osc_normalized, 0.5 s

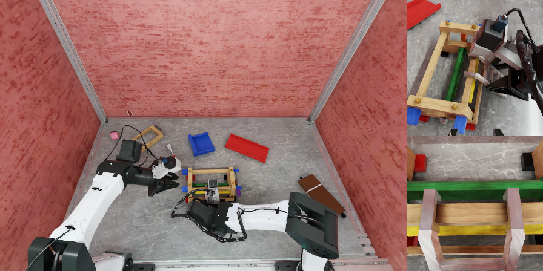R 238 5 55, 69 1 -72, 2 -100 0, 47. L 253 136 205, 14 -81 -57, -98 -18 1, 25. Camera -101 51 885, 63 -2 -77, -1 -100 1

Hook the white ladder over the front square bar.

[0.000, -0.001, -0.011, 0.000, 0.000, 0.000, 0.92, 0.000, 0.000, 0.000, 0.000, 0.000, 0.000, 0.49]
